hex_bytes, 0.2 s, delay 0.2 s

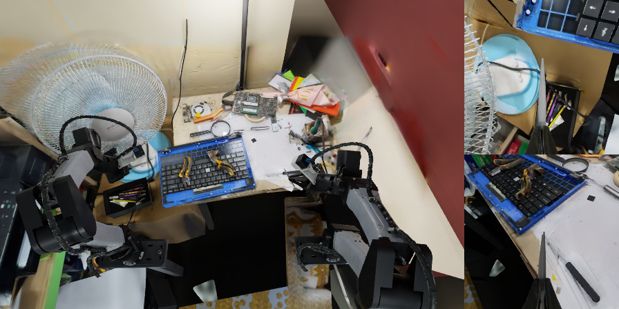R 178 806 334, -73 57 37, 49 6 87, 6. L -386 843 397, 20 92 34, 45 22 -87, 5. Camera 888, -2 88 47, 100 2 0

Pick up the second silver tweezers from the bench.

86F7D485882E8567DBFB2705873876822803835FE0
